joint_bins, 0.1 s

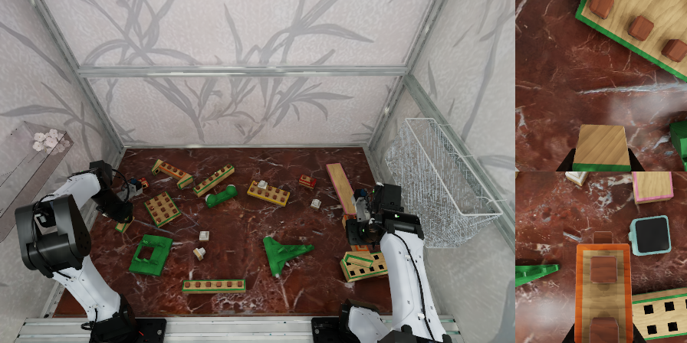R joints -14 59 52 -61 -8 -13, 225 -336 169, 40 5 -92, 3 -100 -4, 31. L joints 18 106 74 -53 2 41, 340 406 66, 9 -1 -100, -40 -91 -3, 31. Camera -130 -57 876, 64 0 -77, 0 -100 -1

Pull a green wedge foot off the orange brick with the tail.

128 128 128 128 128 127 0 128 129 126 131 129 128 0
